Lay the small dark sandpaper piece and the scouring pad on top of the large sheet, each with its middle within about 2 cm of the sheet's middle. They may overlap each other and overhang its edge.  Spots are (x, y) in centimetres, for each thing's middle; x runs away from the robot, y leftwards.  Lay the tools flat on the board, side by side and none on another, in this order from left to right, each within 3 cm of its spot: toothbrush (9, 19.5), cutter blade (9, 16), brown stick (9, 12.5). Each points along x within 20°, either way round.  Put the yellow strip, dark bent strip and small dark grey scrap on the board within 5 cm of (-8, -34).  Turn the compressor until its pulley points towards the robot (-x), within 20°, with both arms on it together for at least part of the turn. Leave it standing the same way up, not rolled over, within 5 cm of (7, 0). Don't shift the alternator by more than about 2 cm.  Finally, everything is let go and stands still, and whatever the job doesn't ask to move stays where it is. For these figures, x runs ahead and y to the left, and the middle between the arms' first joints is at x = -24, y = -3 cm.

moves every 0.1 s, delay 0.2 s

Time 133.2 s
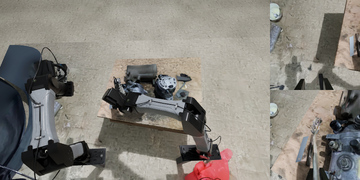C559 R472689350477572566596504529010 L414664347499589545600499504026

R470510506504509505500
R478508504504508503500
R480511503504507503500
R478510505504508504500
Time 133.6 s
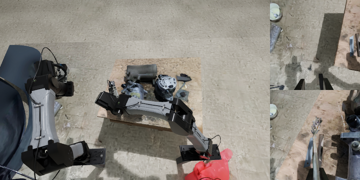C559 R463699351480573566597505523010 L414664347499589545600499504026

R474514506504508505500
R481510504504507503500
R482512503504507503500
R479510504504507504500
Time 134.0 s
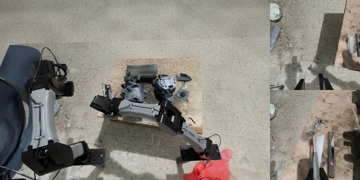C559 R457708352483573566598506519010 L414664347499589545600499504026

R477511505505507504500
R481512504504507503500
R488510503505506503500
R493504503505504503500
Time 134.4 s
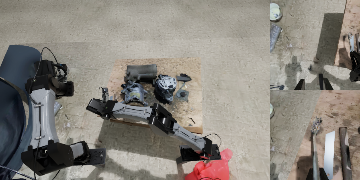C559 R451717352485574566599507514010 L414664347499589545600499504026

R495498503506503503500
R497500502505503502500
R500504502504503501500
R502508501504503499500
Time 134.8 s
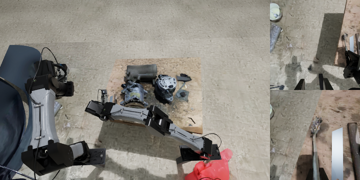C559 R449719353484573567599510513010 L414664347499589545600499504026

R503510501504503499500
R503510501504503499500
R504512500503502498500
R505511499503502497500
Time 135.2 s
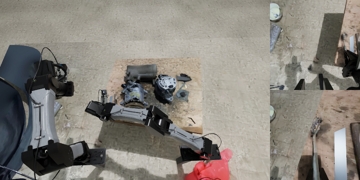C559 R448720353483571568599512512010 L414664347499589545600499504026

R505511499502502497500
R505511498502502497500
R505510498502501497500
R505511498502501497500
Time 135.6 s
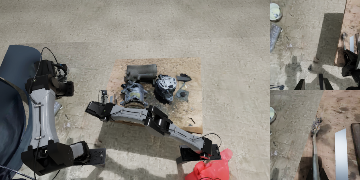C559 R448721354483571569599512512010 L414664347499589545600499504026

R505510498501501497500
R505509498500501496500
R505509498500501496500
R504509498500501497500
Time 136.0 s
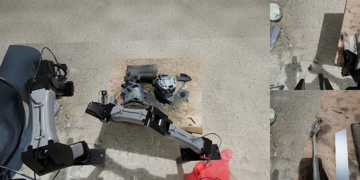C559 R448721354483570570599512512010 L414664347499589545600499504026

R503508498
R504509498500501497500
R505509498500501497500
R505509498500501497500
R504508498
R504508498500501497500
R504508498500501497500
R503508499
R503508499
R503508499
R503508498
R503508498
R503508499
R503507499
R503507498
R503507498
R503507499500501498514
R503507499500501498512
R502506499501501499506
R501503499
R502503500
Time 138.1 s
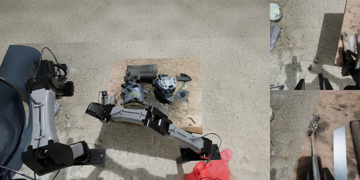C559 R449722353484571569599510512022 L414664347499589545600499504026

R502503500
R502503500
R502503500
R498481501502501503500
R495459502503501507500
R493437502504501511500
R491416503505501515500
R492419503505501514500
R497428495505501512500
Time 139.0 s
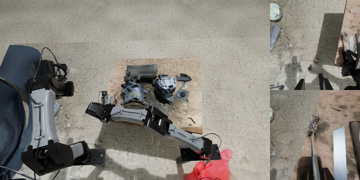C559 R449720353484570569599511512022 L414664347499589545600499504026

R502446488504501509500
R505458483503501506500
R504460484503501506500
R503458488504501507500
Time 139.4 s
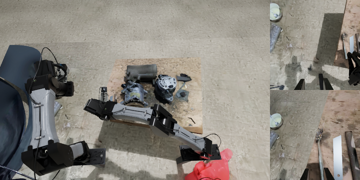C559 R448709351479568570598517512022 L414664347499589545600499504026

R503456493505502507500
R502455495505502507500
R502456496505502507500
R503458495504502507500
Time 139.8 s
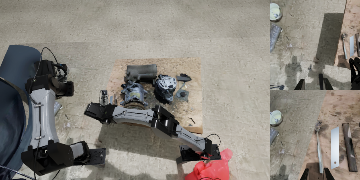C559 R450708346479569569598517513022 L414664347499589545600499504026

R503459494504502506500
R502460496505502506500
R501461498505502506500
R501463501504502506500
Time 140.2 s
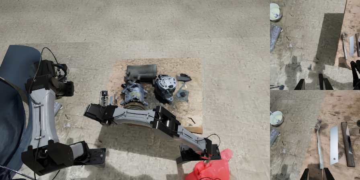C559 R450706344479568570598518512022 L414664347499589545600499504026

R501463502504502506500
R501463502504502506500
R501463502504502506500
R501463502504502506500
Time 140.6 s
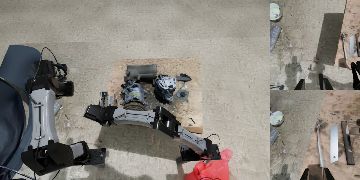C559 R450705344479568570598518512022 L414664347499589545600499504026

R501463502504501506500
R501463502504501505500
R501463502504501505500
R500463503505501506500
R499462502505501506500
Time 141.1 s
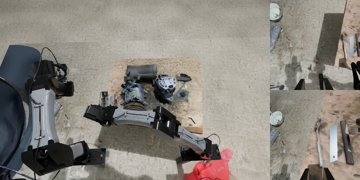C559 R451706344479568570598518512022 L414664347499589545600499504026

R500462502504501506500
R499462503505501506500
R499462503505501506500
R499462503505501506500
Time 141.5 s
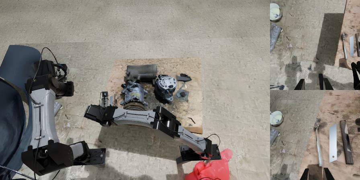C559 R451706344479569570598518512022 L414664347499589545600499504026

R499462503505501506500
R499462503505501506500
R499466502504501506500
R499476501503501504500
R499490500
hold
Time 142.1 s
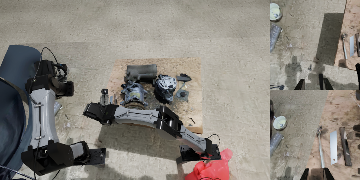C559 R451698344477565572597522511022 L414664347499589545600499504026

R498501499
R498501499
R498501499
R498501499
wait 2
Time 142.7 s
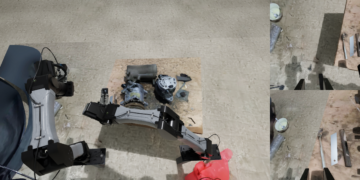C559 R451696344477564573597522511022 L414664347499589545600499504026

hold
hold
R500503500
R500504500
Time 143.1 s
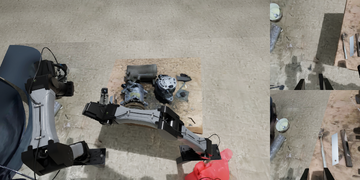C559 R450695344476564573597523512022 L414664347499589545600499504026

R500504500
R500504500
R500504500
R500504500
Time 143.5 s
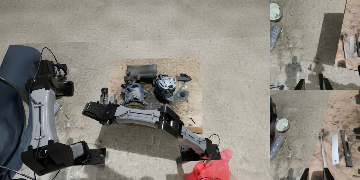C559 R450695344476564573597523512022 L414664347499589545600499504026

R500504500
R500504500
R500505500
R500505500
